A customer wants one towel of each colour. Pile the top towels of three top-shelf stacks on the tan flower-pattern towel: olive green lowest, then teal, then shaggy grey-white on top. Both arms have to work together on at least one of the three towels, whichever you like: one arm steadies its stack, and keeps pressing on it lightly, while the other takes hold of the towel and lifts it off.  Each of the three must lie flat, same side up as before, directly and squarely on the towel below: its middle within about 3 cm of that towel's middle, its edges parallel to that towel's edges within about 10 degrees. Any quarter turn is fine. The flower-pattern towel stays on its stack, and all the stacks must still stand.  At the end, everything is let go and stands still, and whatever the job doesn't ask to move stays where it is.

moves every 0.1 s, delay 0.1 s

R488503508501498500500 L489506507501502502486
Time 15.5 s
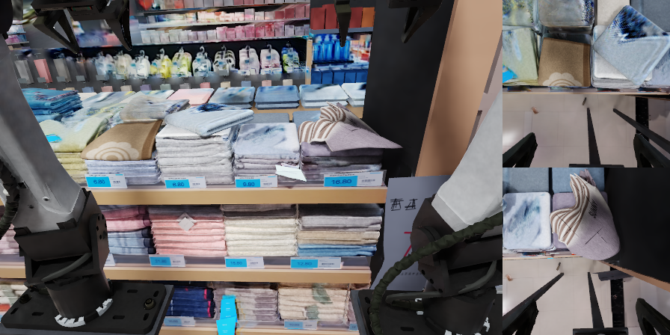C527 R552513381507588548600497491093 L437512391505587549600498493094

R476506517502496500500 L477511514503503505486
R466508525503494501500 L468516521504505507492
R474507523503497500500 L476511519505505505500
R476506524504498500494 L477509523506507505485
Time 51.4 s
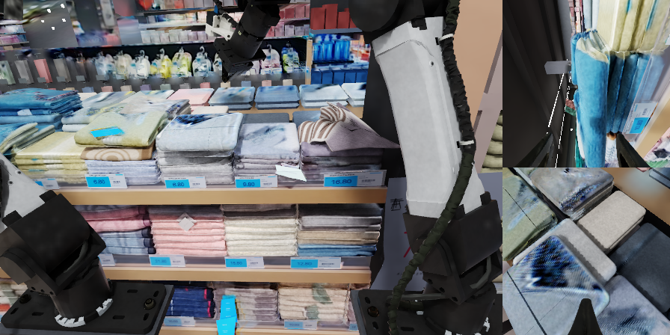C527 R486534429454572551573499568000 L342559392488505599499600495061

L496506501500498496500
L497502500
L498500500
L499499501
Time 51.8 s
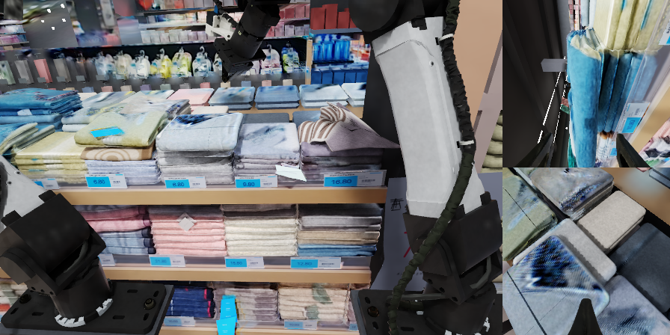C527 R486534429454572551573499568000 L341561392487506599503600494061

L499498501
L500498501
hold
hold
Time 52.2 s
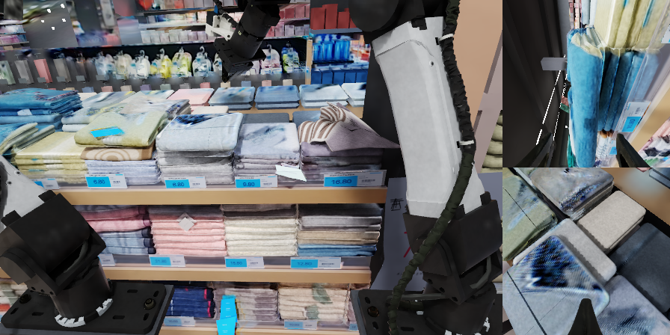C527 R486534429454572551573499568000 L340561392486506599504600494061

hold
hold
hold
hold
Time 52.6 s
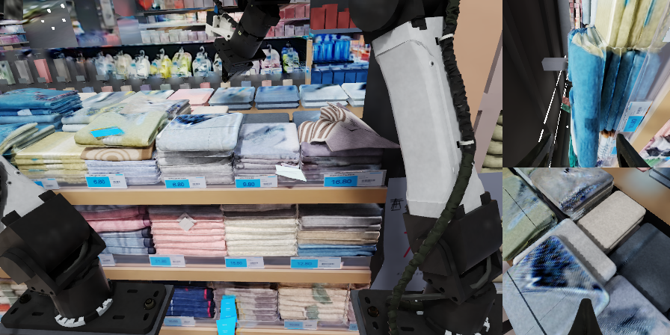C527 R486534429454572551573499568000 L340561392486506599503600495061

L498501511
L496500520
L495500525
L498500520
L498501516
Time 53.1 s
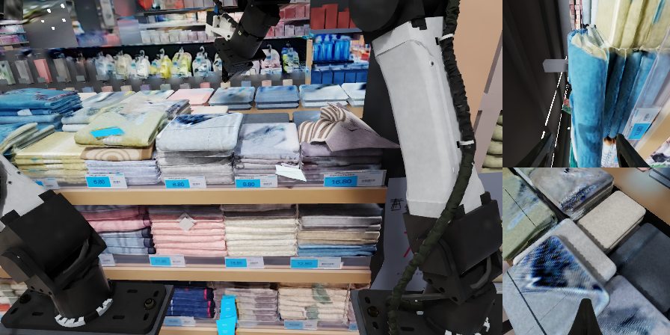C527 R486534429454572551573499568000 L339560397487505599501600495061

L497502512
L496502513
L498502513
L498502512
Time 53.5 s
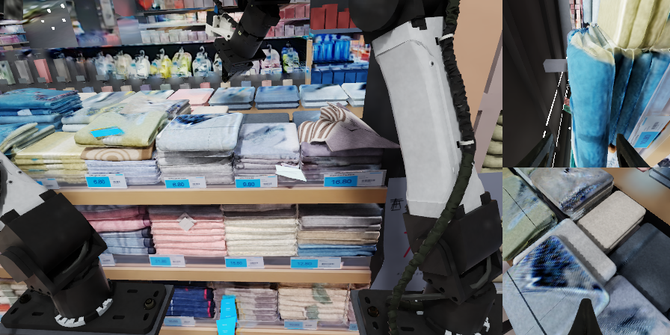C527 R486534429454572551573499568000 L338560401487505599501600495061

L498502511
L498503511
L499503511
L500503508499500498491
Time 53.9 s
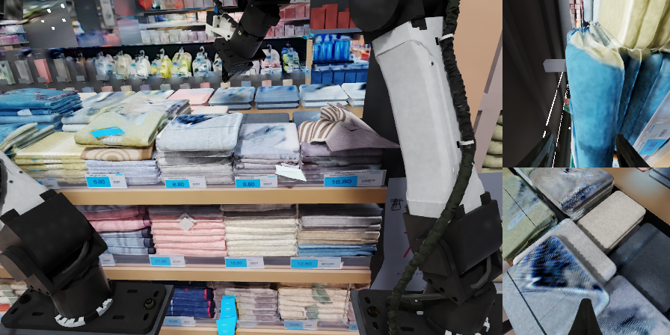C527 R486534429454572551573499568000 L338560404486505599501600495061

L500503505499500498491
L500502503499500498482
L500502502499500498482
L500502502499500498482
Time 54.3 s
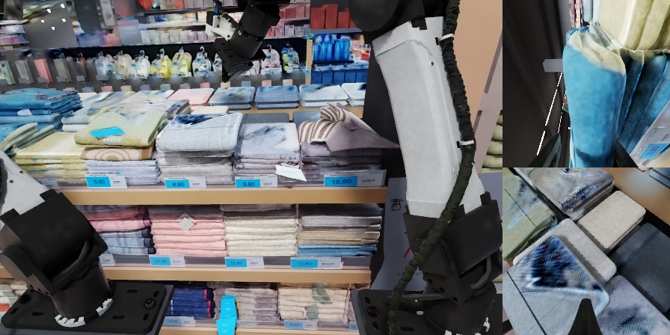C527 R486534429454572551573499568000 L338560405486505599501600495043

L500502502499500499482
L501501502499500499482
L501502502499500499483
L502502501499500499484
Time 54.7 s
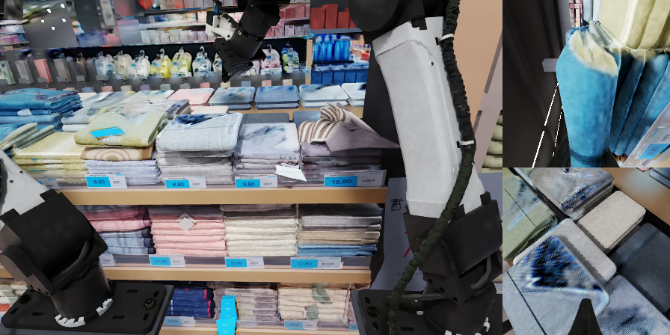C527 R486534429454572551573499568000 L337560406486506599502600495025

L502502501499500499484
L502502500499501499491
L502502500499501499491
L502502500500501499491
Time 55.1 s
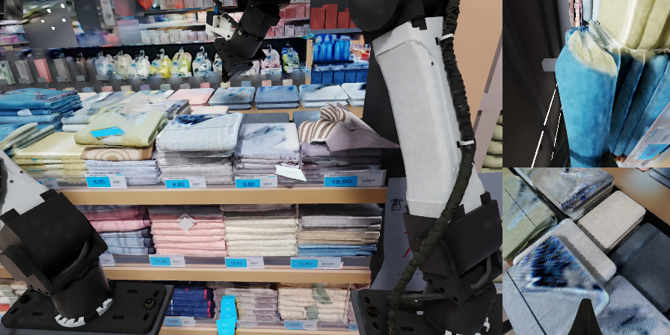C527 R486534429454572551573499568000 L337560406486506599502600494024

hold
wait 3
L503479501501500500490
L506456502503500500490
L514439503504500500490
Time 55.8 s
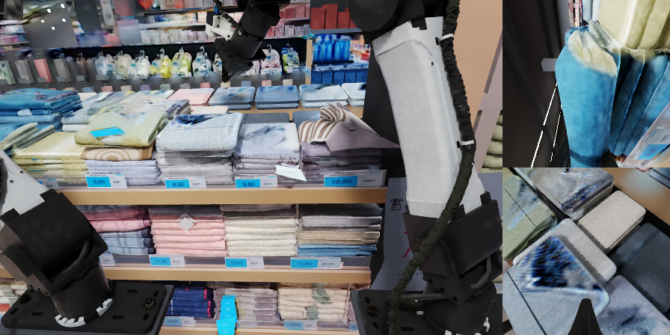C527 R486534429454572551573499568000 L338560406486507599504600494024

L520424504506500503490
L528430503506500505490
L533443502505499505490
L534458500504499504490
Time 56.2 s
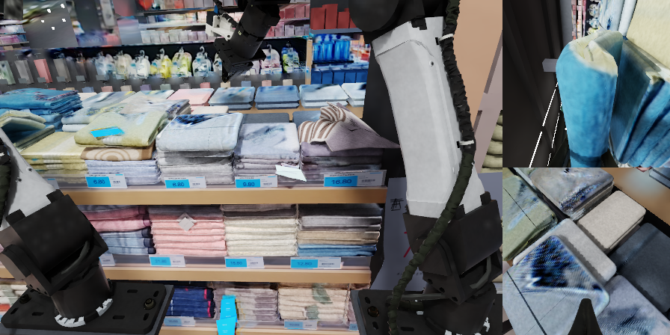C527 R486534429454572551573499568000 L345545408488505599505600495024

L535464500504498504490
L536463500504498506490
L538462500505497507490
L525464500505498508490
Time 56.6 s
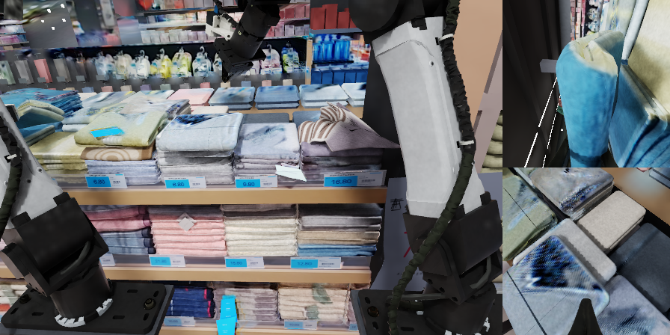C527 R486534429454572551573499568000 L358541409488507599509599494024

L525465499506498508490
L527468499506497507490
L537469499505497507490
L543466501506500508490
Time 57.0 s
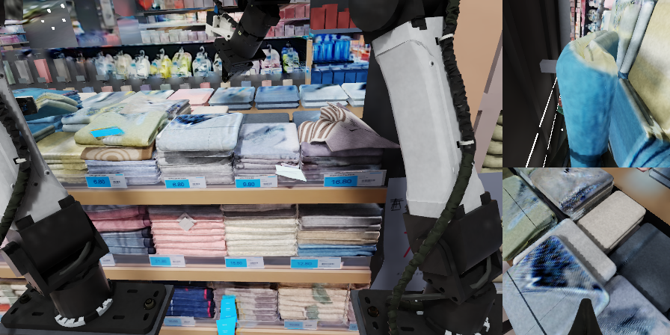C527 R486534429454572551573499568000 L369538409488508599509599493023

L541465500507502508490
L539469500507502508490
L539474500506503507490
L541476500506503506490
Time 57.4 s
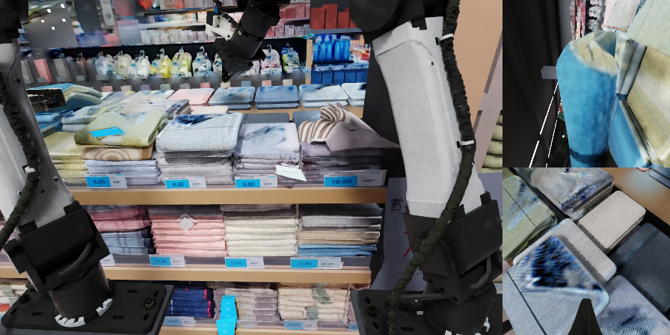C527 R486534429454572551573499568000 L386534411494507600507600493023

L541476499506503506490
L526476498507501506490
L525476499507501506490
L528478500507501506490
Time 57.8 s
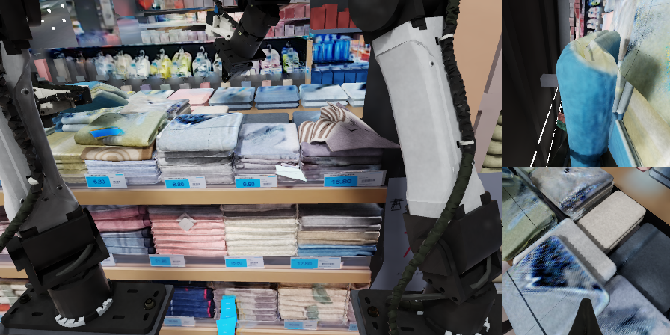C527 R486534429454572551573499568000 L398534411499508600506599492023

L535478500507502506490
L528476499508502506490
L519475499509500506490
L514476499509499505490
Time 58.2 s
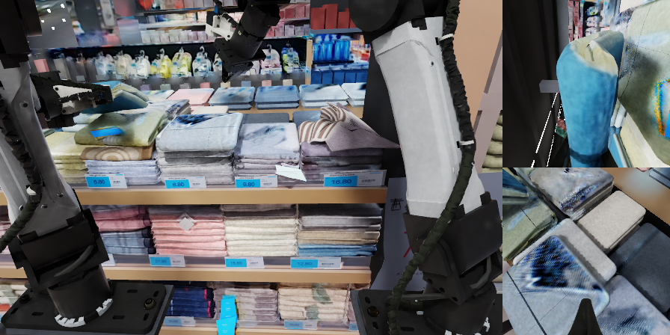C527 R486534429454572551573499568000 L409534412504509600506599491023

L516477499508500505490
L515475499509500505490
L511474498509499505490
L508475498509499505490
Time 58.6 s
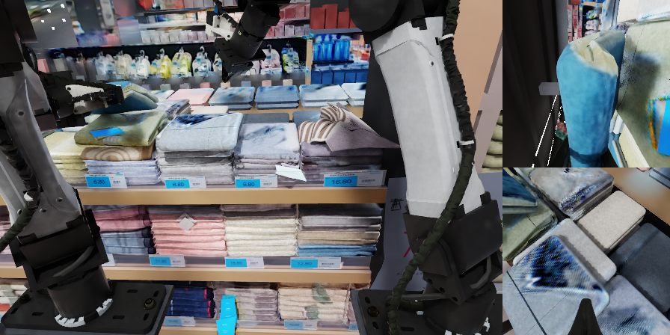C527 R486534429454572551573499568000 L415534412506509599505599490023

L506476498509499505490
L506476498509499505490
L507476499510499505490
L507474499510499505490
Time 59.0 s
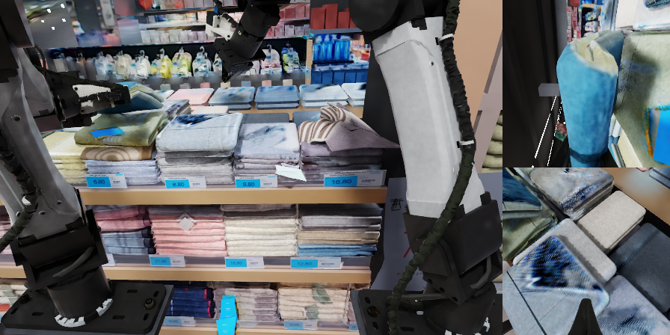C527 R486534429454572551573499568000 L418535412507510599505599489023

L503473498510499505490
L499472498511499505490
L498473498510499505490
L498473498510499505490
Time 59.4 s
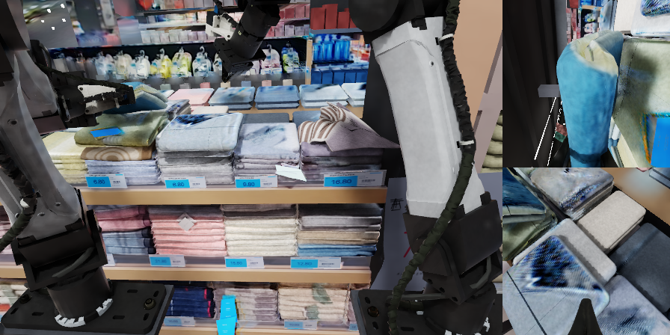C527 R486534429454572551573499568000 L420535412508510599505599489023

L497473498510499505490
L497473498511499505490
L498474498510499505490
L498477499509499504490
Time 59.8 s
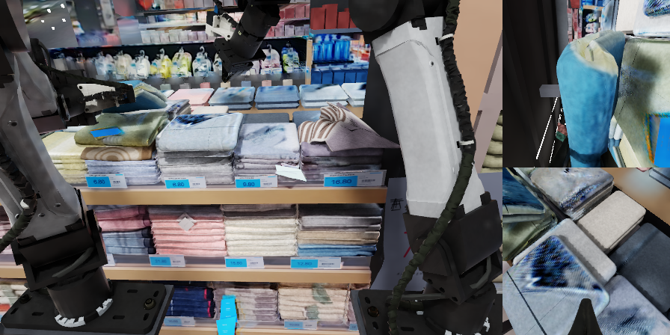C527 R486534429454572551573499568000 L420533412507509599504600491023

L498483499507499503490
L498489500505499502490
L498494500
L498498500
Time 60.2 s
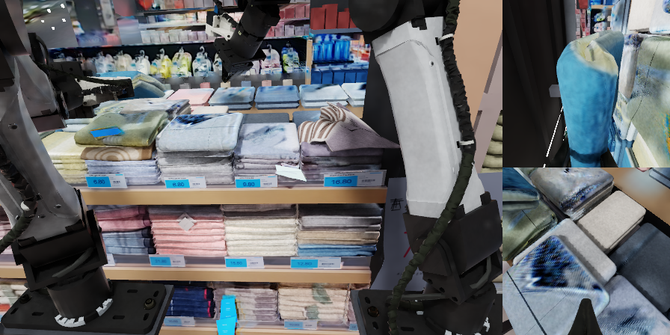C527 R486534429454572551573499568000 L420528412507502600501600498023

L498501500
L498502500
L499503500
L500503500
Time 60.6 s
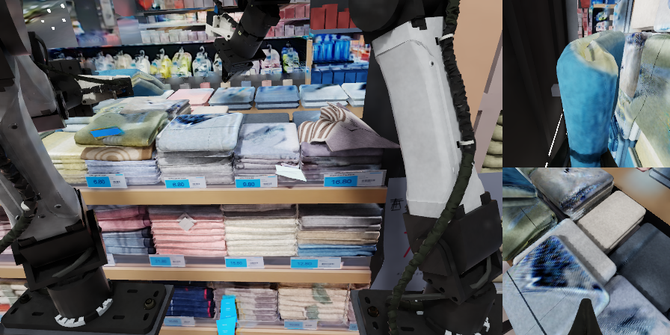C527 R486534429454572551573499568000 L419527412507501600500600499023

L500503500
L500502500
L500502500
L500502500
L500503500
L501518499495500500490
L501533498491499500490
L501538497490499500490
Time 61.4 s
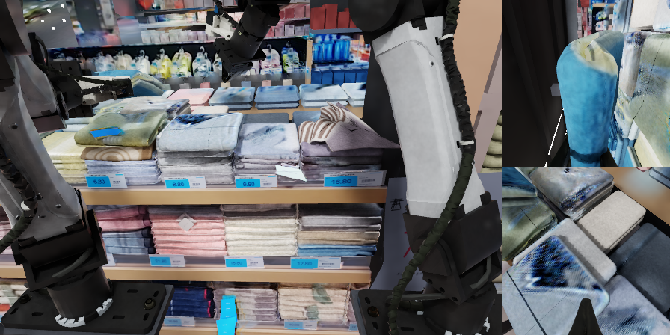C527 R486534429454572551573499568000 L419529412506502600501600498023

L501540498489499501490
L501534498490499502490
L501530499492499502490
L502526499493500502490
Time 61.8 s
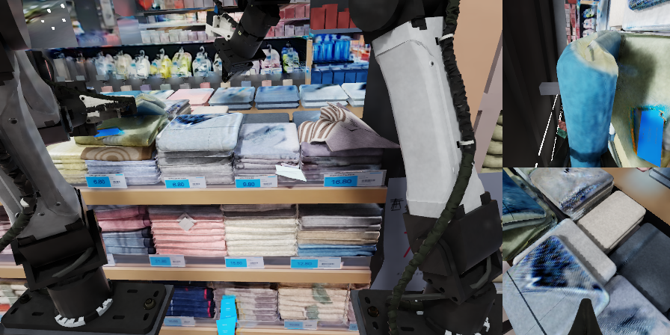C527 R486534429454572551573499568000 L419539410504511599502599489023

L502521499494500502490
L503516499495501502490
L503514500496501502490
L503517499495501502490
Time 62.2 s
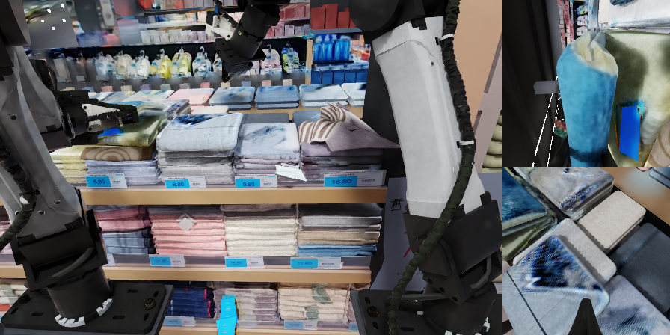C527 R486534429454572551573499568000 L418544410502516599502599484023

L504519499494501501490
L504517499494502501490
L504517499494502501490
L504516499495502501490
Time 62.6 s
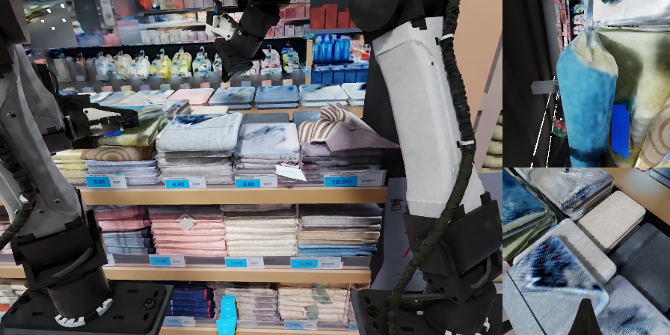C527 R486534429454572551573499568000 L418547409502518598501598482023

L504514499495502501490
L504512499496502501490
L504510500497502501490
L504510500497502500490
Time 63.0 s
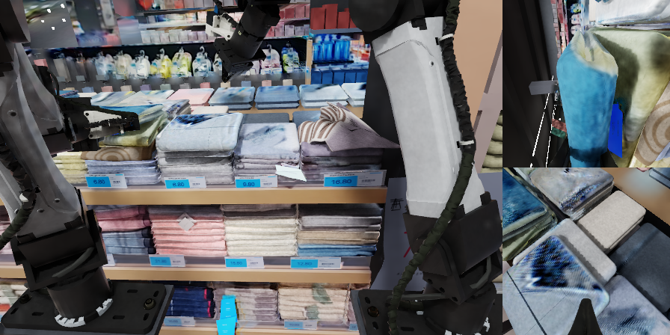C527 R486534429454572551573499568000 L418548409501520598501598480023

L504510500497502500490
L504507500497502500490
L504505500
L504504500
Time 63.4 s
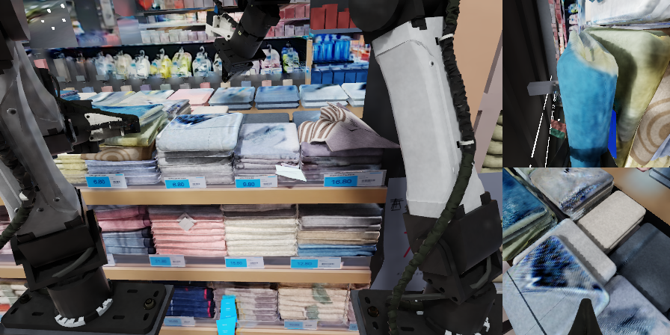C527 R486534429454572551573499568000 L418550409502521598500598479023

L503502500
L502501500
L502501500
hold
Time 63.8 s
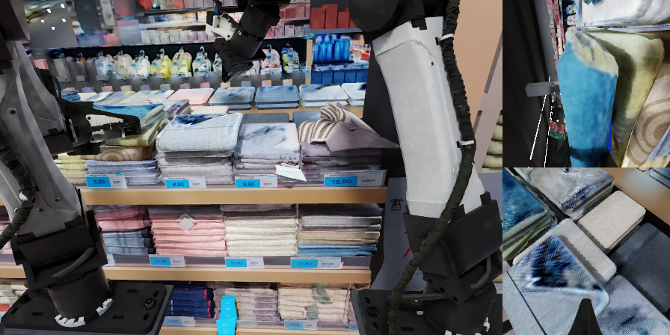C527 R486534429454572551573499568000 L419551409502523597500597477023

hold
hold
hold
hold
hold
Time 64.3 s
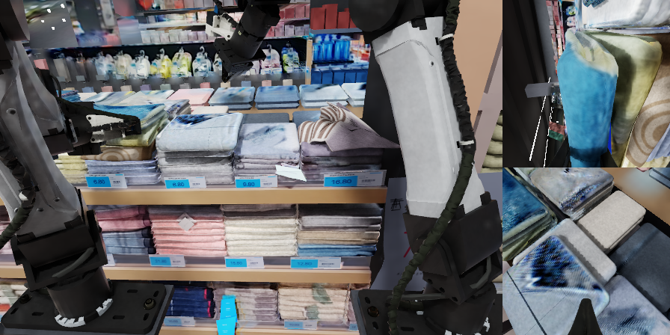C527 R486534429454572551573499568000 L419551409503523597500597477023

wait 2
L500496502497500500517
L500493503493500501517
L499490504488499501518
L497488504484498502506
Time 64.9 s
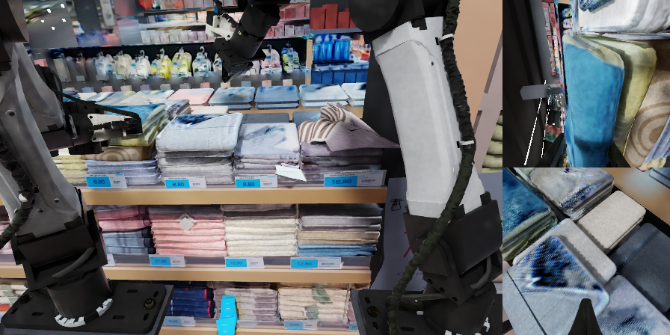C527 R486534429454572551573499568000 L420550410505527596501596473040

L495494501478497501509
L495503498473497501506
L495508495471497501509
L496512493469497501506
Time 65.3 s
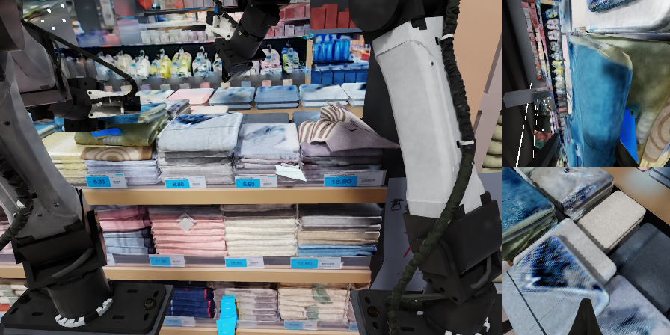C527 R486534429454572551573499568000 L420544413505542591499591458051

L496514482475497500509
L495512473482497500506
L496511473489497501500
L495503475496497502500
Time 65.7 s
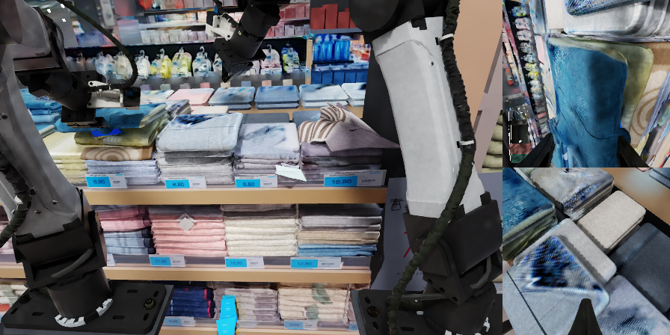C527 R486534429454572551573499568000 L421546409506561579499579439060

L494500478500497502500
L494503478501497501500
L496504481
L497503484501500500500
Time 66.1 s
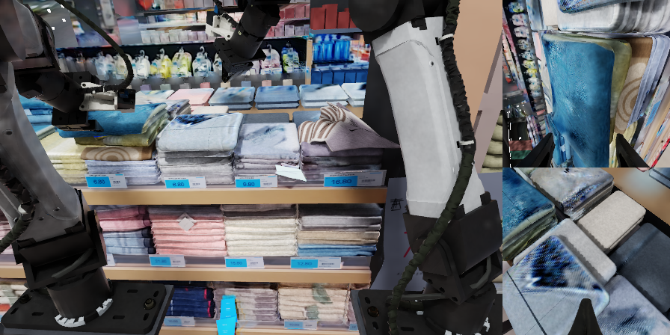C527 R486534429454572551573499568000 L420545404503560580499580440060

L498502486
L498502486502500500500
L499502487
L499503488
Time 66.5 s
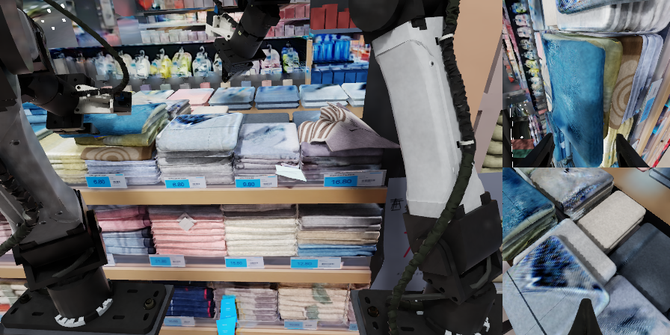C527 R486534429454572551573499568000 L419545401503558581499581442060

L498502492
L498503494
L498504495
L498504495
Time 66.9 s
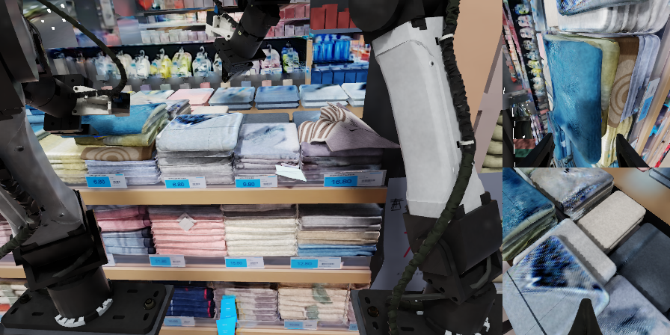C527 R486534429454572551573499568000 L419545400504557582498582443060

L498504495
L498503495
L499501497
hold
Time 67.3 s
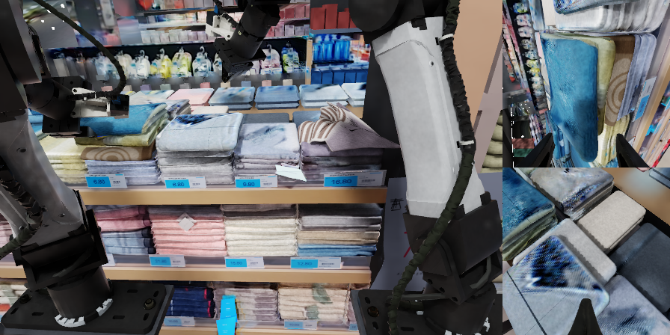C527 R486534429454572551573499568000 L419546398503558582499582442060

hold
hold
R497506508496500504500 L514504496503500500500
R493511516493500508500 L528508492506501500500
R491515521491501511500 L535508490507501500500
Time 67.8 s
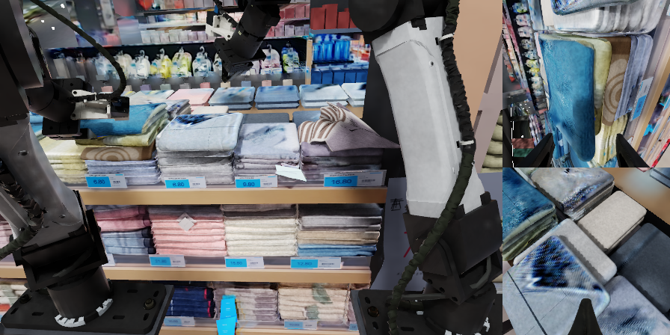C527 R485534430452572550573501569000 L423548396505557582498582443060

R490520522488501513500 L535504493509500500500
R487519521487500514500 L531501496510497500500
R485514520488500515500 L529503496509496500500
R486515516490499513500 L528503497509495499500
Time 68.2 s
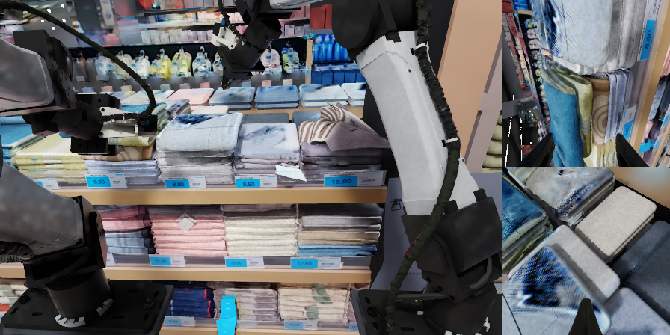C527 R484540437445571544573515567000 L436552392510552585494585448060

R488519510491499511500 L527501498510494499500
R488520509493499509500 L526501499510493499500
R489521508496499507500 L526500500511492498500
R490524508498500505500 L525498502511491498500
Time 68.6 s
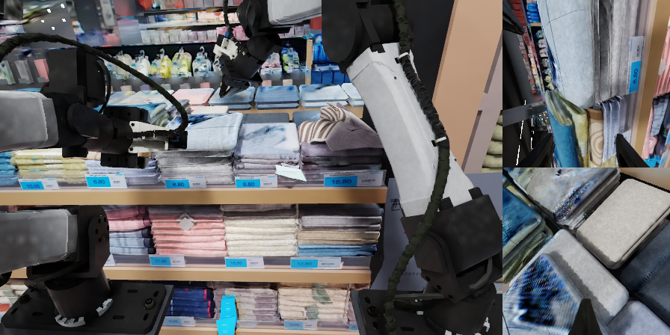C527 R481547441439570538571527565000 L450555388514546588491589455060

R492525506499500503500 L523495504512490497500
R493526505 L521492506513489496500
R494524504 L517490508514488496500
R495521504 L514490508513488495500
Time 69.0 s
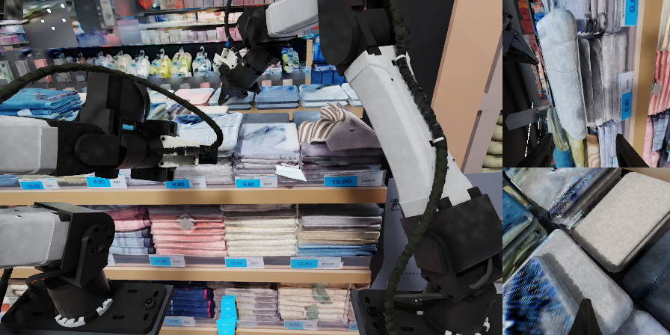C527 R480552442438568538571529564000 L462560386517542589489591460060

R496519503 L511486509513488494500
R497517503 L507482509513489493500
R497519502 L502480509511490493500
R498521501 L497481507510492493500
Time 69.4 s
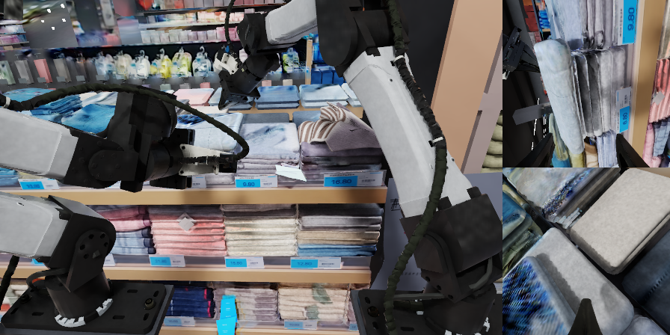C527 R480555443438568539571528564000 L468562386514538592489593464060

R498522501 L496483506508493494500
R498519501 L497486505506495495500
R497517501 L498488504505495495500
R497517501 L499489504505496495500
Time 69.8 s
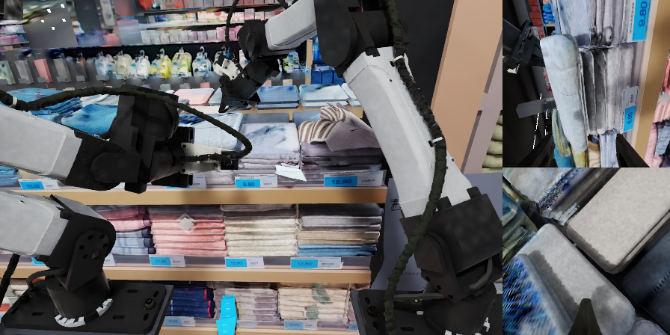C527 R480558443438568539571529564000 L467560387511535593491594466060

R498519500 L499490503504497496500
R498519500 L500493502503498497500
R498517500 L500496501
R499517499497500500500
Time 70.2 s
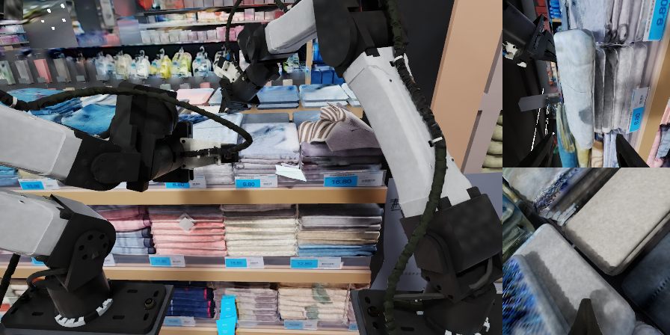C527 R480559443437567540571528565000 L467558388509530595496595470060

R499516498496500500500
R499516498496500500500
R499516498496499500500
R499516498496499500500
